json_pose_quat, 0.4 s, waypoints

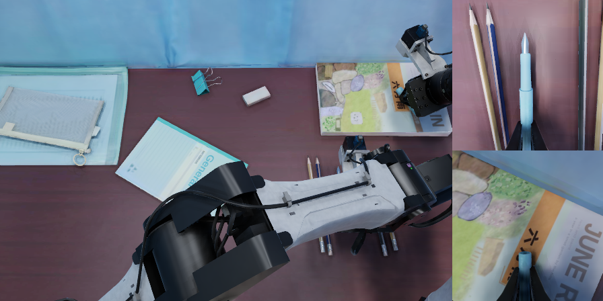R 449 -307 34, 40 23 -89, 44 -90 -3, 12. L 217 -165 25, 23 4 -97, 0 -100 -4, 10. Camera 8 6 706, 43 5 -90, 3 -100 -4
{"right": {"position": [0.449, -0.307, 0.034], "rotation": [0.070, -0.947, -0.216, -0.227], "gripper": 0.012}, "left": {"position": [0.217, -0.165, 0.025], "rotation": [0.022, -0.993, 0.000, -0.118], "gripper": 0.010}}

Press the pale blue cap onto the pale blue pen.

{"right": {"position": [0.453, -0.308, 0.053], "rotation": [0.061, -0.943, -0.219, -0.243], "gripper": 0.000}, "left": {"position": [0.216, -0.167, 0.038], "rotation": [0.009, -0.993, -0.001, -0.116], "gripper": 0.000}}
